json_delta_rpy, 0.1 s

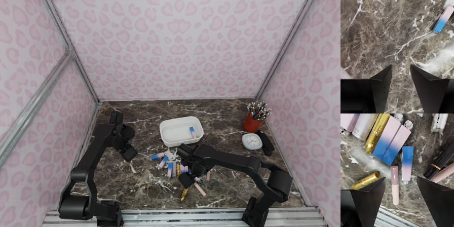R 175 -72 48, 0 0 -100, 58 -81 0, 56. L 298 282 131, 25 -1 -97, -69 -71 -17, 32. Camera -112 56 884, 64 -1 -77, -2 -100 0

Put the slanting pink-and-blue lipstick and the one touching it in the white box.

{"right": {"position": {"x": 1.5, "y": -0.2, "z": 0.7}, "rotation": {"roll": 0.2, "pitch": 0.0, "yaw": -0.3}, "grip": 0.64}}
